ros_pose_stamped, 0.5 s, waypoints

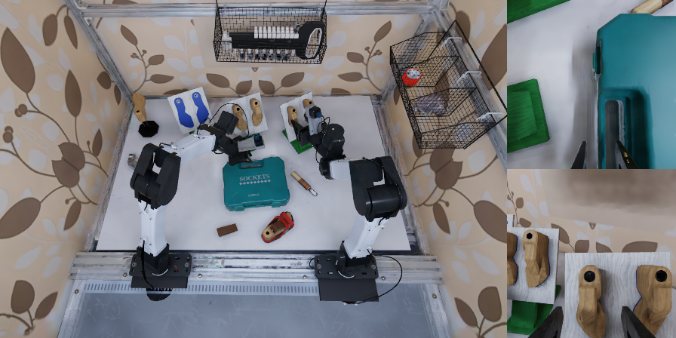R 488 -170 174, 87 48 -12, 49 -87 0, 52. L 388 17 66, 8 -57 -82, -99 -13 -1, 24. Camera -122 -27 947, 47 3 -88, 1 -100 -2
right_pose: {position: {x: 0.4879, y: -0.1700, z: 0.1737}, orientation: {x: -0.725, y: -0.189, z: -0.641, w: 0.166}}
right_gripper: {position: 0.0518}
left_pose: {position: {x: 0.3881, y: 0.0172, z: 0.0661}, orientation: {x: 0.715, y: -0.631, z: 0.228, w: 0.196}}
left_gripper: {position: 0.0243}

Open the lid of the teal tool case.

right_pose: {position: {x: 0.4881, y: -0.1698, z: 0.1742}, orientation: {x: -0.725, y: -0.189, z: -0.641, w: 0.166}}
right_gripper: {position: 0.0528}
left_pose: {position: {x: 0.3839, y: 0.0062, z: 0.0405}, orientation: {x: 0.720, y: -0.630, z: 0.218, w: 0.195}}
left_gripper: {position: 0.0237}
